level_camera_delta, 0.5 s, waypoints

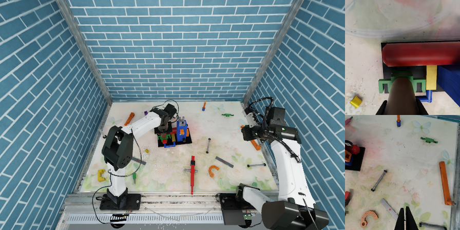R 357 604 399, -14 79 60, 97 0 23, 0. L -62 750 489, -3 96 28, 99 0 13, 34. Camera 861, 0 77 64, 100 1 0

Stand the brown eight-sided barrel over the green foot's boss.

R500500500 L500505500499500500466
